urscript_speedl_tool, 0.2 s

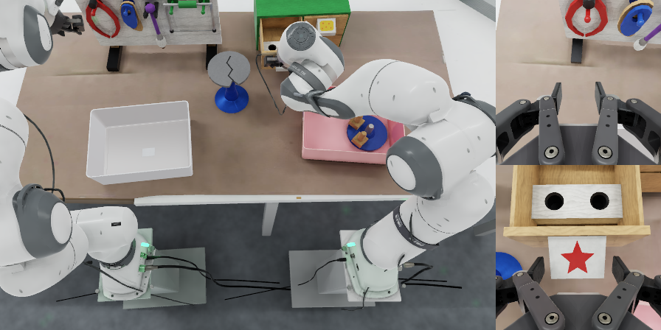R 115 968 757, -2 88 47, 100 0 4, 84. L -497 767 717, -4 87 49, 100 0 8, 44. Camera 1110, -1 92 38, 100 1 0

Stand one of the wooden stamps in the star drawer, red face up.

speedl(in_tool([-0.031, 0.083, -0.079, -0.23, -0.01, 0.45]), a=5) # right
rq_move(14) # right
speedl(in_tool([0.000, 0.000, 0.000, 0.00, 0.00, 0.00]), a=5) # left
rq_move(128) # left
